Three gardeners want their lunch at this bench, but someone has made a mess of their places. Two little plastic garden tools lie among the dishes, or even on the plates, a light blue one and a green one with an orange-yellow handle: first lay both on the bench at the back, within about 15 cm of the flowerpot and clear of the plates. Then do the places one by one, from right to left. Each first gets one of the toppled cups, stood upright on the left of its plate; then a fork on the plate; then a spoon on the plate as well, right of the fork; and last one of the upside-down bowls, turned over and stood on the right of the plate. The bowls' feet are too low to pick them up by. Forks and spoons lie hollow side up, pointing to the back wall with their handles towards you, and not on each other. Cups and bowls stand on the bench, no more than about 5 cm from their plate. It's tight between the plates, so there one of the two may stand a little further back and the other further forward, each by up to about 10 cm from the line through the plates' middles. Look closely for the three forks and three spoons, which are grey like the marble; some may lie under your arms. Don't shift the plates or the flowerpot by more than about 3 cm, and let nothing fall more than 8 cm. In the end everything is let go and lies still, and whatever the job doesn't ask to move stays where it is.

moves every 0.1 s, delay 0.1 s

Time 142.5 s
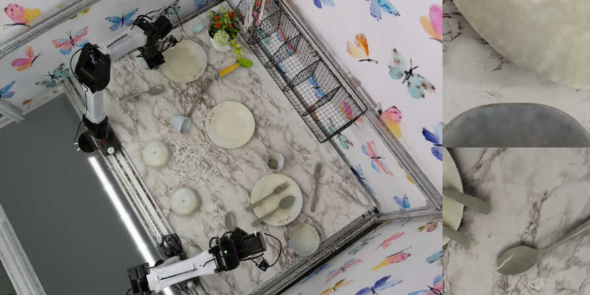C575 R515816252521597515445524420029 L429843433488599510552515416071

L545481499521499485500
L544481499520499484500
L546481497519499483500
L548480497519499481500
L548478496518498480500
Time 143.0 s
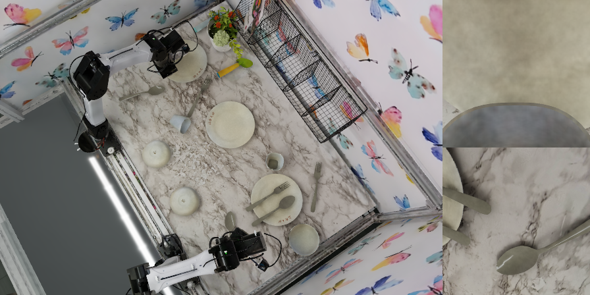C575 R515816252521597515445524420029 L444842427501597526550522416071

L550476495518499479500
L551474495517499477500
L551473495516499476500
L552472494515498475500
L553470494514498474500
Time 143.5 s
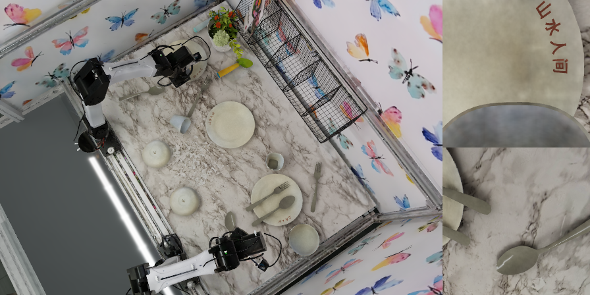C575 R515816252521597515445524420029 L460841420518591537551524417071

L554469493514499474500
L554470493513499472500
L555471492512499472500
L553473492510499472500
L555476493509499471500
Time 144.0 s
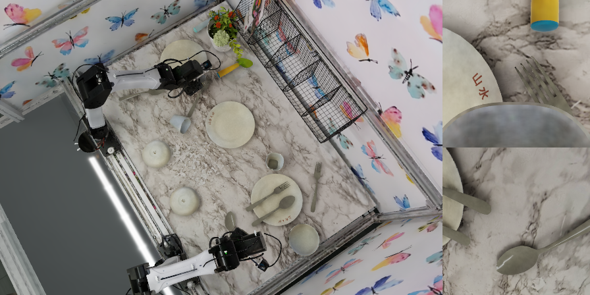C575 R515816252521597515445524420029 L476838413538581544553520417071

L555483492508500470500
L550489494506500473500
L550495494505500472500
L551495495505501470500
L547493496505501471500
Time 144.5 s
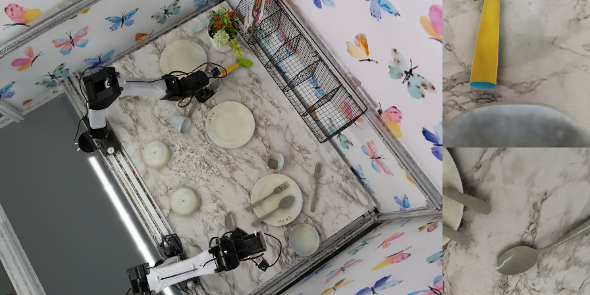C575 R515816252521597515445524420029 L491843408556569546554512416071

L539494498504501473500
L533491501504501475500
L528490502503501476500
L525490501503501479500
L522487501503501481500
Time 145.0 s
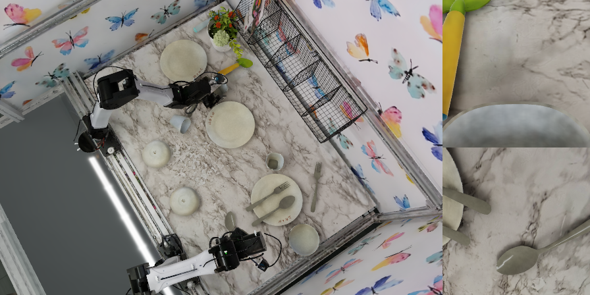C575 R515816252521597515445524420029 L498851407567558546554505416071

L517489500502501485500
L512492499501501488500
L510495499501501490500
L508498499501500492500
L507500499501500493500
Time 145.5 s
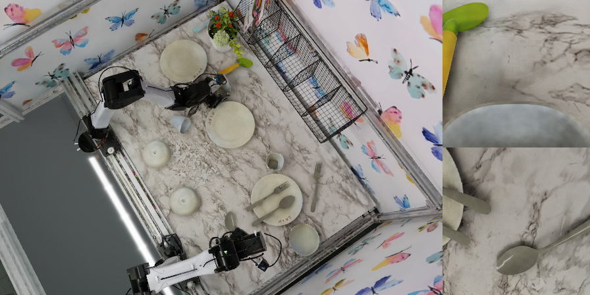C575 R515816252521597515445524420029 L501851407572551547554502416071

L505502499500500495500
L503502498500500496500
L502502498500500496500
L502503497500501497500
L501502497499501497500
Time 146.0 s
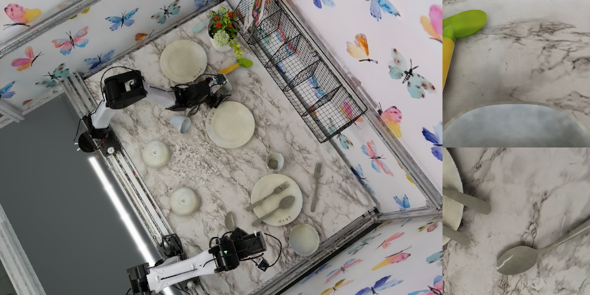C575 R515816252521597515445524420029 L502851408573549547554501416071

L501502497
L501503497
L501502498
L501502498
L500502498
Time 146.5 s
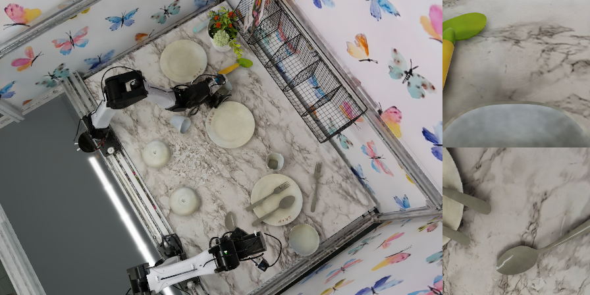C575 R515816252521597515445524420029 L502851408574548547554500416071

L500502498
L500502498
L500502498
L500502498
L500502498
L499502499
L499502499
L499502499
L499502499
L499502499
L499502499
L499502499
L499502499
L499502499
L499502499
L499502499
L499502499500500501519
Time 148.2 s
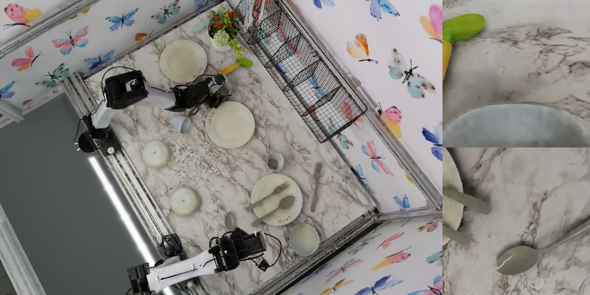C575 R515816252521597515445524420029 L502851407575547547554499416071

L499502499500500501519
L500499501501499500513
L503492504502499498500
L503492504503499498500
L503492504503499498500
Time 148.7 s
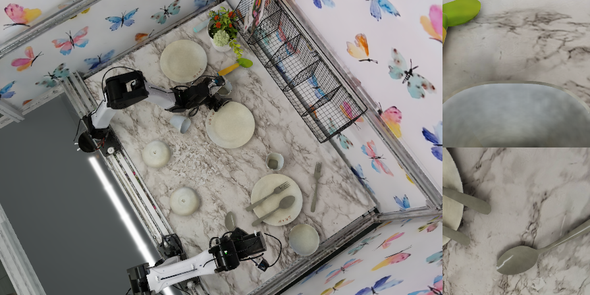C575 R515816252521597515445524420029 L501853406574550545553499415089

R509500505500494499500 L496480499502499498500
R518500510501487498500 L489468494
R521499512501485497500 L487463493
R525494514502483494500 L482453493502498499500
R527491514502482492500 L481446498501497499500
R527491514502482492500 L478446500501496500500
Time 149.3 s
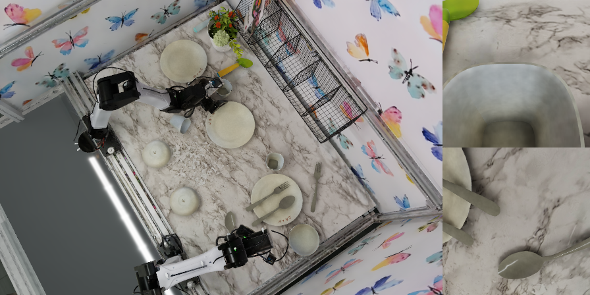C575 R521818256518597518457524413029 L496846402572554544552501414089

R527493514502481492500 L471450502500495503500
R527494514502481492500 L465458503498494507500
R527494514502481492500 L460465503497494509500
R528494514502481492500 L455469505496493511500
R529494514502481491500 L453471506495493511500
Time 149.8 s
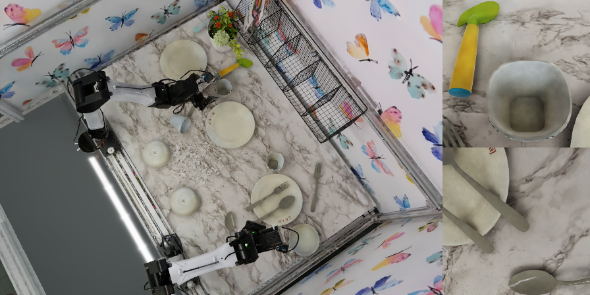C575 R529818261518596523478527406029 L484833400565562543553504415089

R529494514502481491500 L452472508495492511500
R529494515502481491500 L452472511494492510500
R529494515502481491500 L452472511493492510500
R528495515502481491500 L452473509492493510500
R528496514502481490500 L452475508492493509500
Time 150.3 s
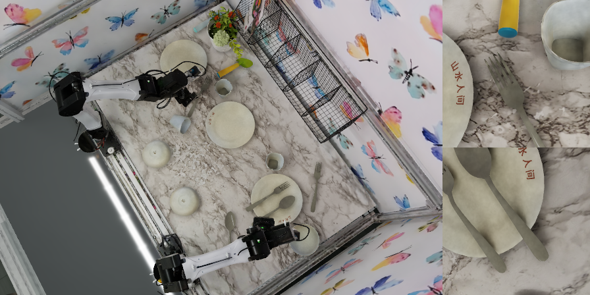C575 R539819267518594528503528404029 L464828402547578541558508419089

R528496514502481490500 L451476506492493509500
R528496514503481490500 L451477506491493508500
R529496515503481490500 L451477505491494508500
R528496515503481490500 L451477505491494507500
R529497515502481490500 L451477503491495507500
